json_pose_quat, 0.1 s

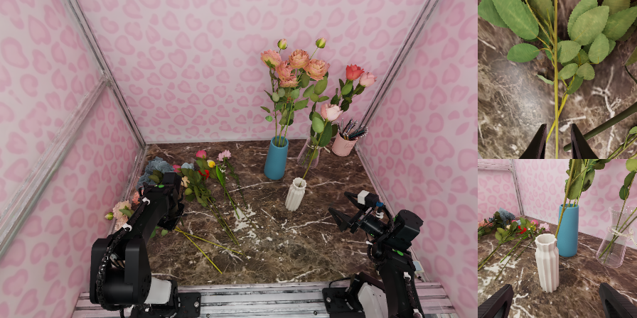R 251 -272 205, 78 61 -10, 62 -79 0, 89. L 253 322 84, 8 18 -98, 94 -35 1, 26. Camera -96 71 876, 63 -1 -77, -3 -100 -1
{"right": {"position": [0.251, -0.272, 0.205], "rotation": [0.220, -0.700, -0.241, -0.635], "gripper": 0.089}, "left": {"position": [0.253, 0.322, 0.084], "rotation": [0.054, -0.818, -0.566, -0.085], "gripper": 0.026}}

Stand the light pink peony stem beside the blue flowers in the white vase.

{"right": {"rotation": [0.221, -0.700, -0.241, -0.635]}, "left": {"position": [0.251, 0.323, 0.085], "rotation": [0.060, -0.818, -0.565, -0.087]}}
